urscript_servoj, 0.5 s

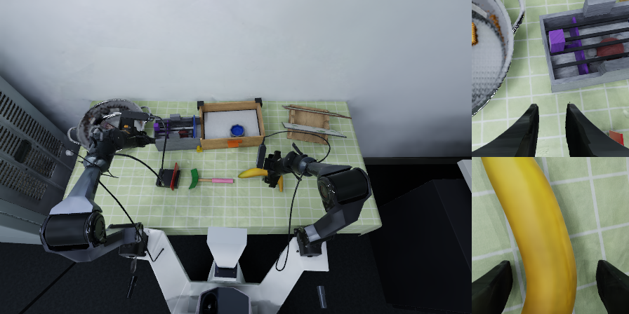R joints 16 92 -32 41 17 -103, 270 -174 25, 29 27 -92, 95 -19 24, 64. L joints 4 73 -49 -13 38 18, 327 288 183, 56 -7 -83, -12 -99 0, 20. Camera -142 -29 938, 46 -2 -89, 0 -100 2
servoj([0.2790, 1.6141, -0.5665, 0.7193, 0.2884, -1.8004]) # right
rq_move(94) # right
servoj([0.0761, 1.2685, -0.8631, -0.2355, 0.6563, 0.3221]) # left
rq_move(204) # left

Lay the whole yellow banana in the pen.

servoj([0.2836, 1.6239, -0.5638, 0.7038, 0.2830, -1.7854]) # right
rq_move(93) # right
